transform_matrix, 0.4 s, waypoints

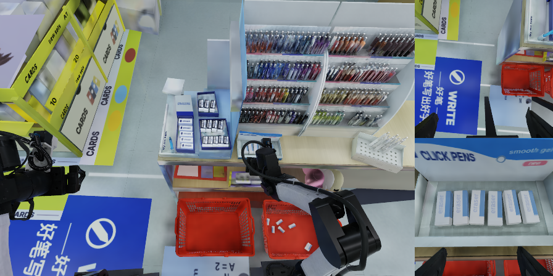R 415 -240 22, 69 -7 -72, -10 -99 0, 75. L 273 356 307, 49 -1 -87, 0 -100 1, 92. Camera 47 -8 871, 49 -3 -87, -5 -100 0
right matrix: 0.713 -0.102 0.694 0.415 -0.075 -0.995 -0.068 -0.240 0.697 -0.004 -0.717 0.022; gripper: 0.075
left matrix: 0.871 -0.001 0.491 0.273 0.004 -1.000 -0.010 0.356 0.491 0.011 -0.871 0.307; gripper: 0.092

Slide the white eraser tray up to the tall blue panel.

right matrix: 0.716 -0.120 0.688 0.423 -0.082 -0.993 -0.087 -0.244 0.693 0.006 -0.721 0.020; gripper: 0.076
left matrix: 0.871 -0.001 0.491 0.273 0.004 -1.000 -0.010 0.356 0.491 0.011 -0.871 0.308
